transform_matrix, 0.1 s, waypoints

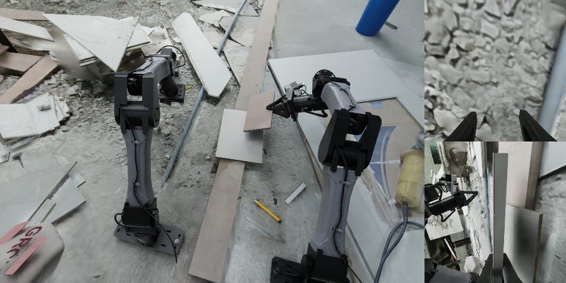R 504 -47 102, 3 90 -44, 0 -45 -90, 9. L 508 332 33, 28 1 -96, 19 -98 5, 50. Camera -128 -5 709, 57 16 -80, 27 -96 -1
right matrix: 0.999 0.003 0.032 0.504 -0.027 -0.445 0.895 -0.047 0.017 -0.895 -0.445 0.102; gripper: 0.009
left matrix: 0.940 0.188 0.285 0.508 0.194 -0.981 0.008 0.332 0.281 0.047 -0.959 0.033; gripper: 0.050

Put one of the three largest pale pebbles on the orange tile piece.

right matrix: 1.000 0.007 0.026 0.505 -0.020 -0.423 0.906 -0.046 0.018 -0.906 -0.423 0.100; gripper: 0.000
left matrix: 0.921 0.139 0.365 0.527 0.151 -0.988 -0.005 0.379 0.360 0.060 -0.931 0.063
